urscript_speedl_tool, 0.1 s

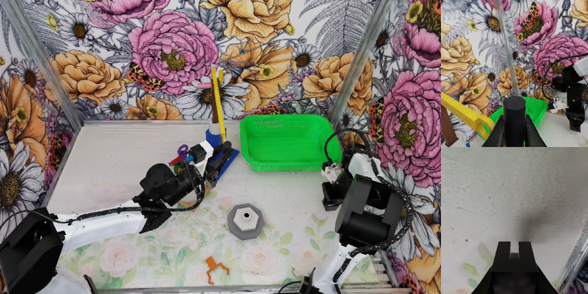R 382 819 450, -3 100 2, 99 2 13, 36. L 15 535 444, 78 -25 58, 63 19 -76, 20. Camera 876, 0 76 65, 100 0 0

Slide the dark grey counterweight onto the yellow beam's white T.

speedl(in_tool([0.024, -0.017, -0.021, 0.01, 0.17, -0.17]), a=5) # right
rq_move(255) # right
speedl(in_tool([0.003, -0.080, -0.082, 0.21, 0.05, -0.03]), a=5) # left
rq_move(255) # left
